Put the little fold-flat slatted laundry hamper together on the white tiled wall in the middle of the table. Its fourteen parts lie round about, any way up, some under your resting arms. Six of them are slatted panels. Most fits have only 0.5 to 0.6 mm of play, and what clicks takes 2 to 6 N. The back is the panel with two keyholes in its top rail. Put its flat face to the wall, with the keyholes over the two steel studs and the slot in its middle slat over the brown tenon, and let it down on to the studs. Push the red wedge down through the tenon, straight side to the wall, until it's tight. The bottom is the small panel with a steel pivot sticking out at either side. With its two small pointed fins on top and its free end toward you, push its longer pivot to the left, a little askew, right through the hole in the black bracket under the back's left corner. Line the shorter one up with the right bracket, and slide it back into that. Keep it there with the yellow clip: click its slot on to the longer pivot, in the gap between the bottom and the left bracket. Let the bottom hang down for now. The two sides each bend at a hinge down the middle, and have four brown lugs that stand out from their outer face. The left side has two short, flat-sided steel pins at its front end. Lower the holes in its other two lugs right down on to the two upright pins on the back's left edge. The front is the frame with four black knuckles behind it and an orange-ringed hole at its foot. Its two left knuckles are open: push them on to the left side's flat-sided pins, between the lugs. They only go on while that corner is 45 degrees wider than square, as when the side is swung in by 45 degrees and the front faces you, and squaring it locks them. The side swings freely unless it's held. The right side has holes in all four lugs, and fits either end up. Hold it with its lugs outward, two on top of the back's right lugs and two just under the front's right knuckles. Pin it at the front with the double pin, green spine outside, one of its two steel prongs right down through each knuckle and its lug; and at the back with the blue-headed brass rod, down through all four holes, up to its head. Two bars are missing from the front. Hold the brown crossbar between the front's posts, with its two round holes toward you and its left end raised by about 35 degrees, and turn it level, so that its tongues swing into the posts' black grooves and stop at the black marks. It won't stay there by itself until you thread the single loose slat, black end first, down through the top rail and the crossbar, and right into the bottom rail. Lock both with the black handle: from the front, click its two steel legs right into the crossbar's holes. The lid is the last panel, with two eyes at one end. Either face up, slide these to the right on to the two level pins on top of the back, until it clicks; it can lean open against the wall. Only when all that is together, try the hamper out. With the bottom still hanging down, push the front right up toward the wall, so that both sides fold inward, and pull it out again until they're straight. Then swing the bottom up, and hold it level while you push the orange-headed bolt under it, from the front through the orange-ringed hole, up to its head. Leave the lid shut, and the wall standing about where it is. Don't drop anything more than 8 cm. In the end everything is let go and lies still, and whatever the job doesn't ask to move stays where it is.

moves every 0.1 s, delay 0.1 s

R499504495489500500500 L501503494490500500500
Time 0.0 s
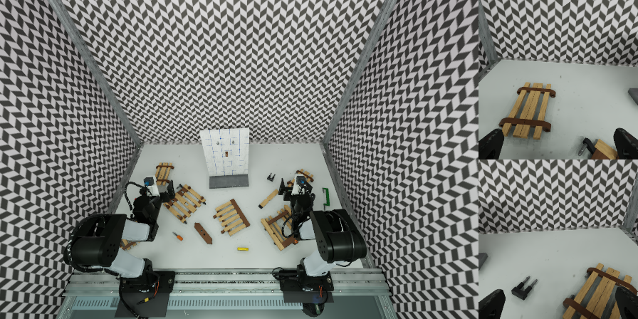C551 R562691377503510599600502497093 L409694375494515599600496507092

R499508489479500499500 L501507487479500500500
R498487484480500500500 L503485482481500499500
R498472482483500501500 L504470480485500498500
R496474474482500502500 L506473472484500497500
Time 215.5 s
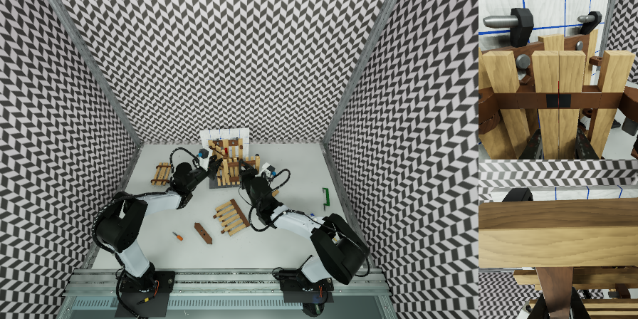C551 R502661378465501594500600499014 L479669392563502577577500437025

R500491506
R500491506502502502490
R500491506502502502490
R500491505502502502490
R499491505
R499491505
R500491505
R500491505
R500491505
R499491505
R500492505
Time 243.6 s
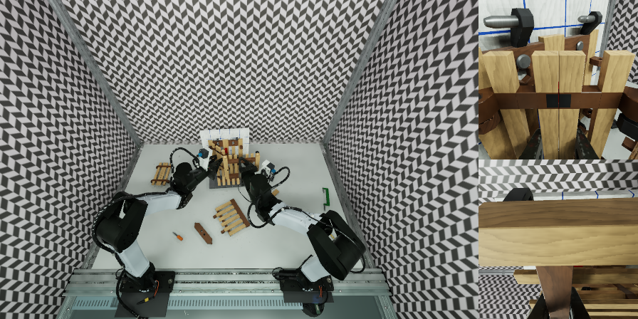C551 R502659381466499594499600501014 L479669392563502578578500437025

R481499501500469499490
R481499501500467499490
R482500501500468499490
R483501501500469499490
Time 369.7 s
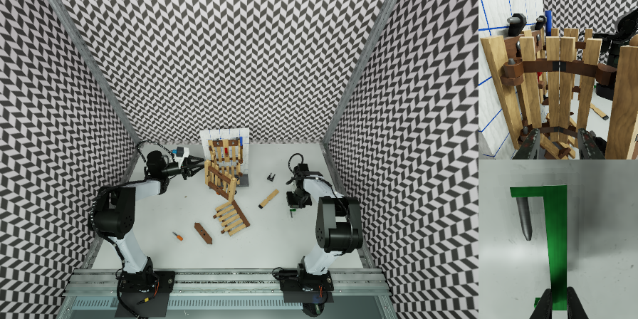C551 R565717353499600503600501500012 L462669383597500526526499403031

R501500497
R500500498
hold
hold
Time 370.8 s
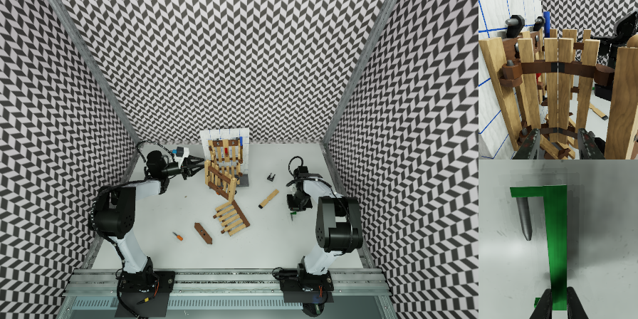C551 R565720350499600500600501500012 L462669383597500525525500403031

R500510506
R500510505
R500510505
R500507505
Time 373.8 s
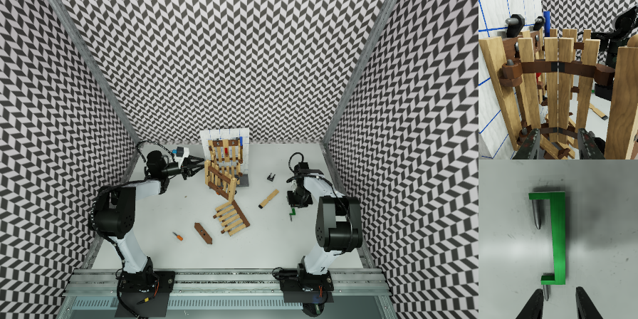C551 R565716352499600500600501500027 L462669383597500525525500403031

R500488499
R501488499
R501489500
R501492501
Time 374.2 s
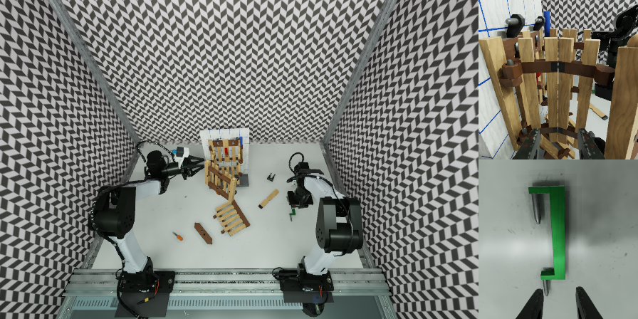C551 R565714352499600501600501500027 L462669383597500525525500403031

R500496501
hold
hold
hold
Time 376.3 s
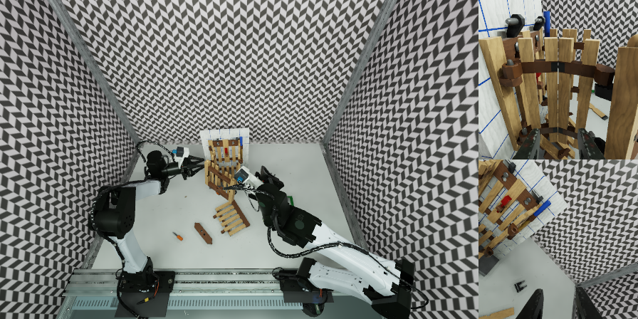C551 R515635347487512599559421517027 L462669383597500525525500403031

R452511464515502480500
R446531473510500475500
R445542492507498474500
R444548506505496474500
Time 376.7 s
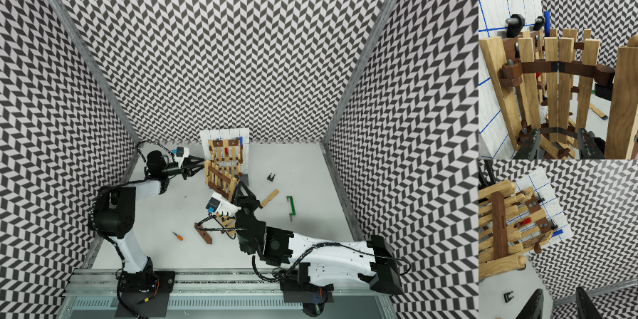C551 R495644337483504598533406509027 L462669383597500525525500403031

R456541524503497481500
R466534535502497487500
R481516537502500496500
R488503532502500501500
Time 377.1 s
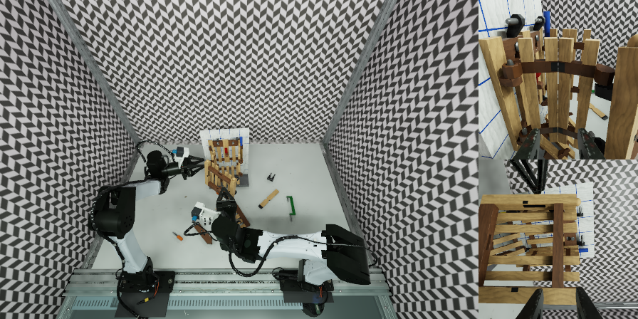C551 R485660346486508599508401510027 L462669383597500525525500403031

R490493518502499505500
R491492508502498506500
R492495503502497505500
R493497502502498504500
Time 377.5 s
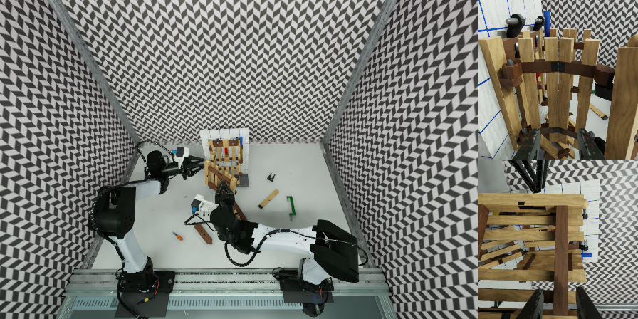C551 R484659350486508599509401509027 L462669383597500525525500403031

R493498502502498504500
R494499502501498503500
R495499501501499503500
R497498501
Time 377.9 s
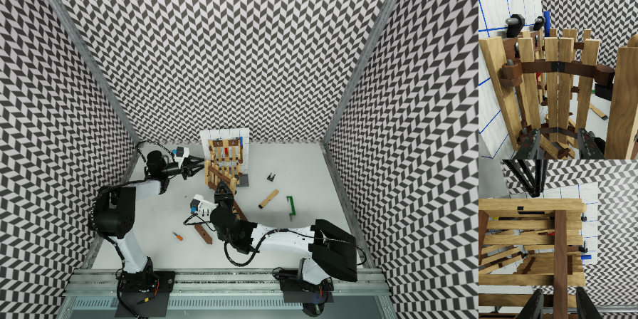C551 R483659350485507599511401508027 L462669383597500525525500403031

R499498501
hold
hold
hold
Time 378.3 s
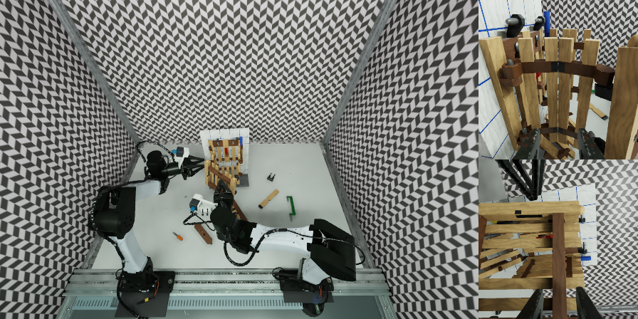C551 R483658350485506599513401508027 L462669383597500525525500403031

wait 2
R499501503
R499501506
R498501508
R498501509
R497501509500499499500
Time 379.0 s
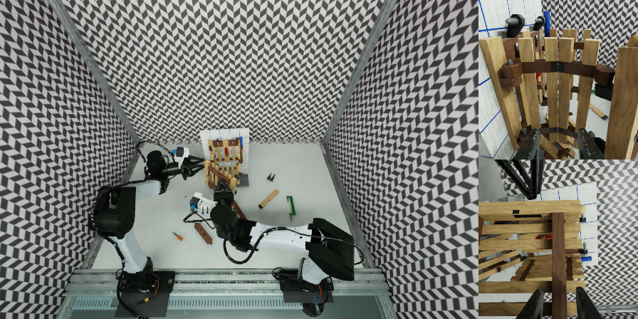C551 R483659353485506599513401508027 L462669383597500525525500403031

R497500507
R497500504
R497500501
R498500500
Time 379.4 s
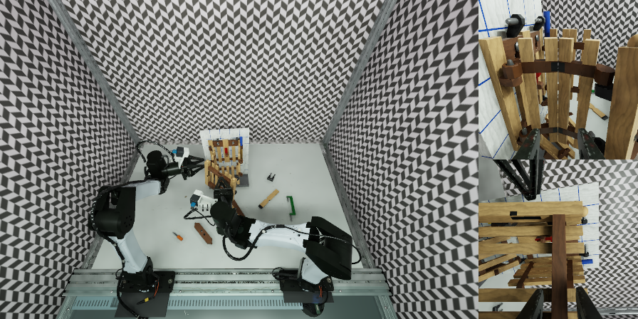C551 R482659355485506599512401508027 L462669383597500525525500403031

hold
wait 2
R498500506
R498500511
R498500510
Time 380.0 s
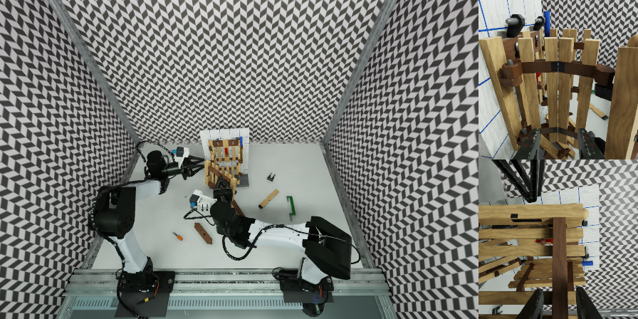C551 R482659356485506599512401508027 L462669383597500525525500403031

R499500510
R498500509
R498499510
R498500507
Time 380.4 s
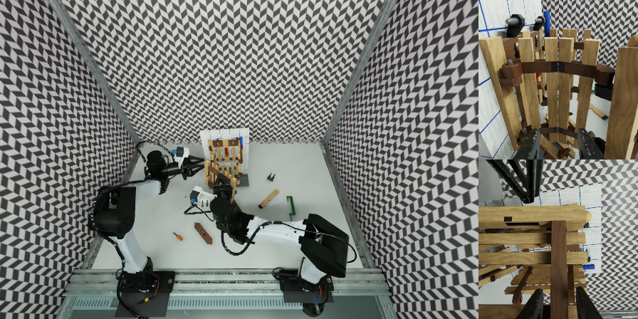C551 R481659360485506599512401508027 L462669383597500525525500403031

R498500506
R498500506500499501500
R498500508
R498500508
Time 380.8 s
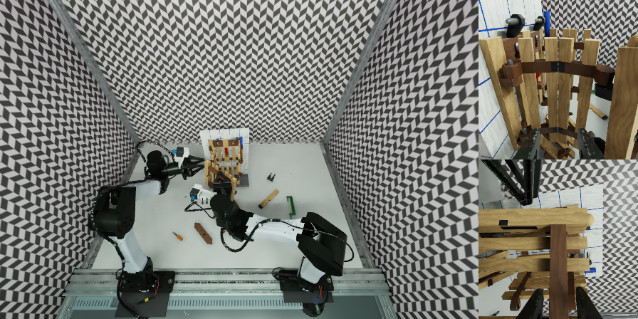C551 R481659362485506599512401508027 L462669383597500525525500403031

R498500505
R499500502
hold
hold
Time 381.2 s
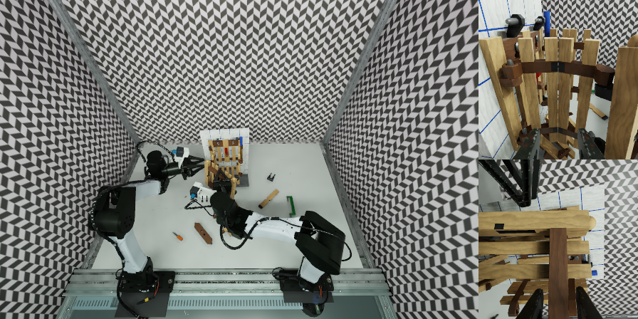C551 R481659363484506599512401508027 L462669383597500525525500403031

hold
R500500500500500501473
R500500500500500501473
R501500500500500501487
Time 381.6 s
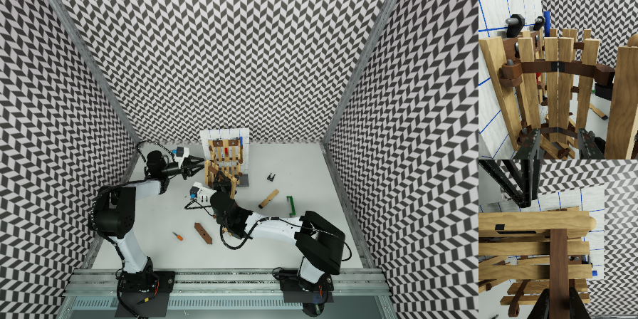C551 R480659363484506599512401508015 L462669383597500525525500403031

R501499500500500501487
R501500500500500501487
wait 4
R505499503500492500490
R509498506500485500490
R509499505500486499490
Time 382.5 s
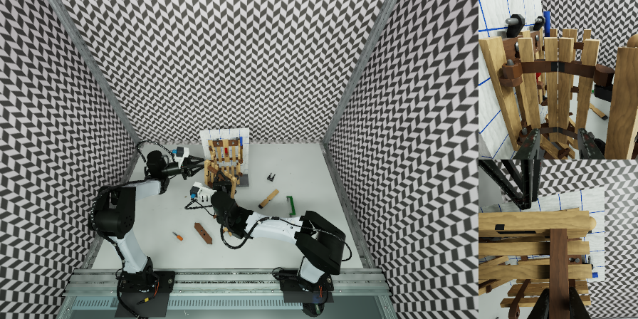C551 R482659364480506598513401509015 L462669383597500525525500403031

R507499504501484499490
R500499500501483499490
R498499497501480499490
R494498495501482498490
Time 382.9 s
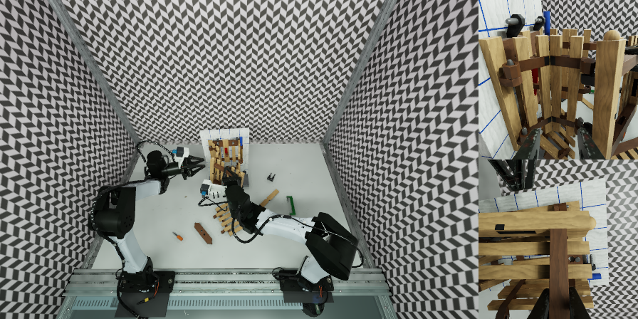C551 R487659368470506595512401510015 L462669383597500525525500403031

R494498494501483499490
R494499493501483499490
R496499492501482499490
R494499491501484499490
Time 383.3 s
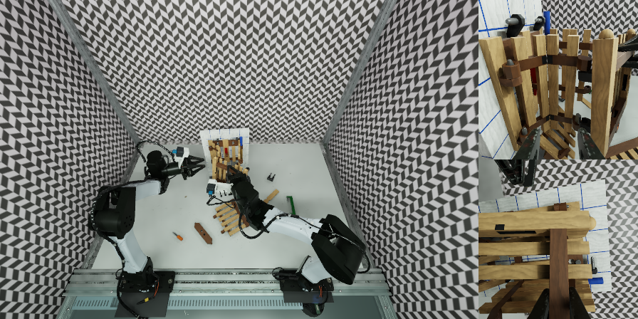C551 R490659370461507592511401512015 L462669383597500525525500403031

R491499490501487499490
R490499489501491499490
R490499489501492499490
R490499489501492499490
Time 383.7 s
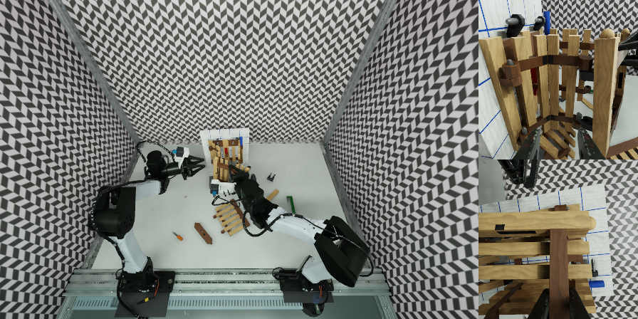C551 R490659370457507590511401512015 L462669383597500525525500403031

R490499489501492499490
R491499491500493499490
R492499493500495499490
R495499496
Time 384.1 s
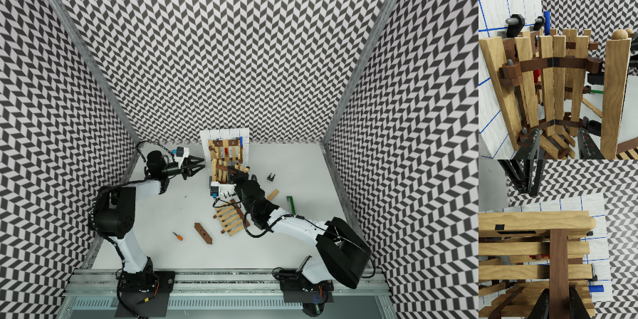C551 R488659368451507587509401512015 L462669383597500525525500403031

hold
R505499503500503500490
R505499503500503500490
R505500503500503500490
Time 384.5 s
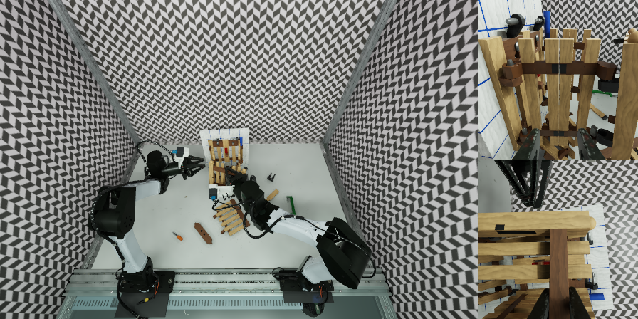C551 R486659367449507586509401513015 L462669383597500525525500403031

R504500503500503500490
R504500503500503500490
R504499503
R503500502
R503500502
R503500502
R502499501
R500499500500500500490
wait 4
L506500501
L510500502
L513500503500501500500
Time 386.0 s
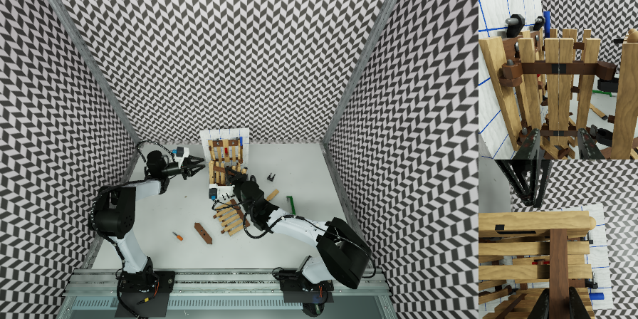C551 R487659367449507586509401513015 L463669383597500525525500403031

L514500504
L512501505
L510501504
L510501504500500500500
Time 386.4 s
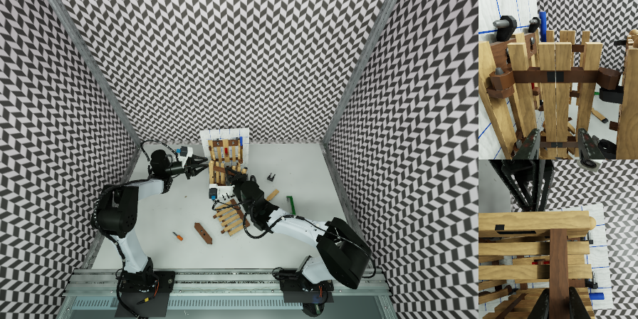C551 R487659367449507586509401513015 L467669384597500524524500403031

L510501504
L509501504
L506501503
L504500503
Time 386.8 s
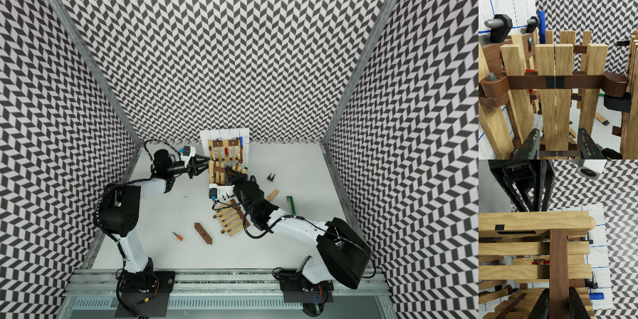C551 R487659367449507586509401513015 L469669384597500523523501403031

L502501502
L502501502
L502501502
L502501502
L502501501
hold
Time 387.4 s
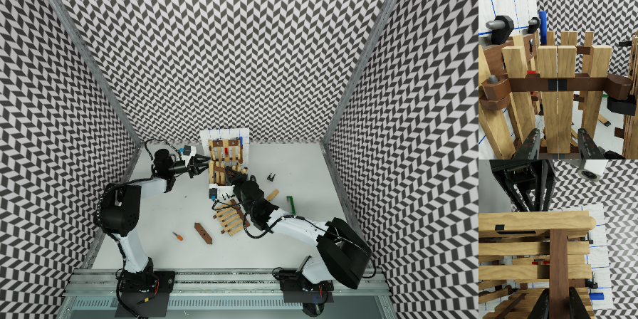C551 R487659367449507586508401513015 L469669385597500524524501403031

hold
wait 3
L503500501
L506500502
L505500501
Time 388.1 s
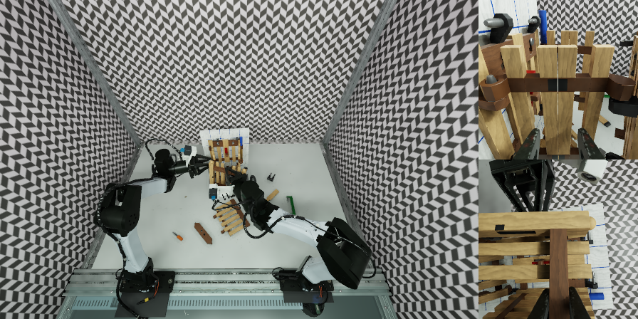C551 R487659367449507586508401513015 L470669385597500524524500403031

L506500501
L506500502
L505500502
L506500503
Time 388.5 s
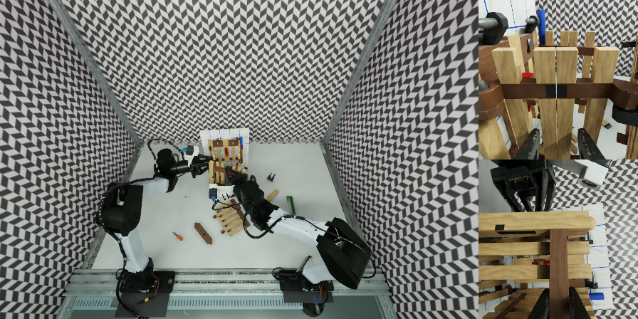C551 R487659367449507586508401513015 L472669385597500523523500403031

L506500503
L505499502
L503499501
hold
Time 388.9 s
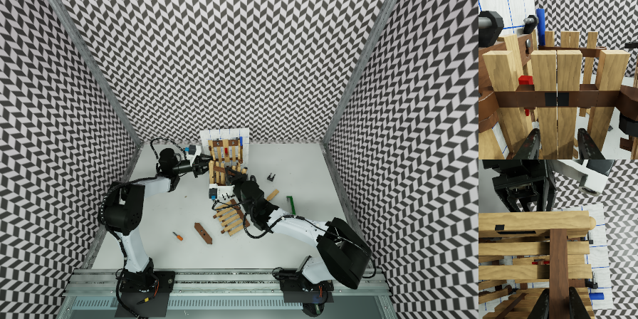C551 R487659367449507586508401513015 L474669386597500523523500403031

hold
hold
L499499501500501500469
L500500500500501500469
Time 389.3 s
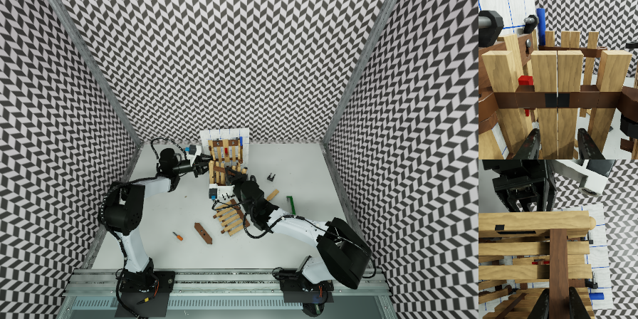C551 R487659367449507586508401513015 L474669386597500524524500403025

L499500500500501500476
L499500500500501500476
L499500501500500500476
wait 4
R498498499498505498490
R495496497496511496490
R495497496496515496490
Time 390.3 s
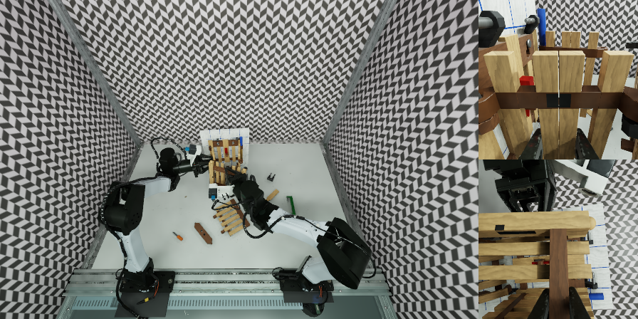C551 R486659366452509587507401514015 L474669386597500523523500403025

R496499495497518498490
R497502497499515500490
R497502497499516501490
R497502497500517502490
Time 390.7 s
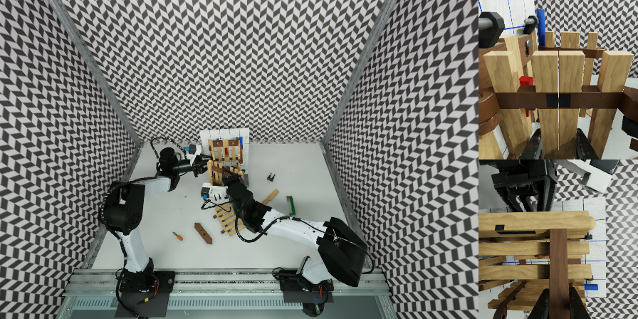C551 R485658364466512593505401514015 L474669386597500523523500403025

R497502498500513502490
R499502500500509502490
R501502502500505502490
R500502502500504502490
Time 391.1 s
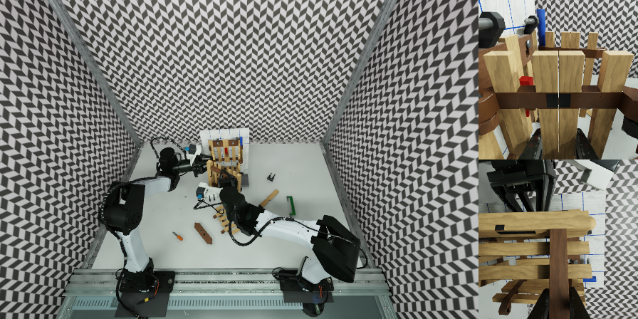C551 R484658363473511596506401513015 L474669386597500523523500403025

R500502502500503502490
R500502502500503502490
R500502502
hold
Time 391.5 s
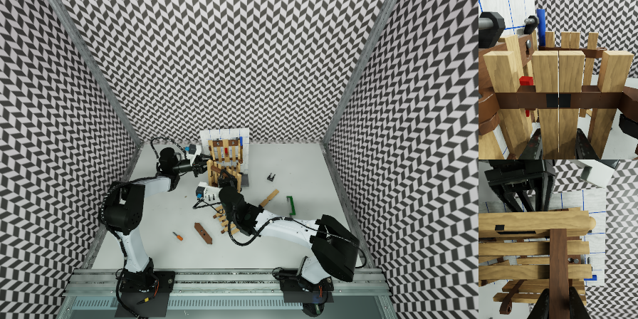C551 R484658364475511596508401513015 L474669386597500523523500403025

hold
hold
hold
hold
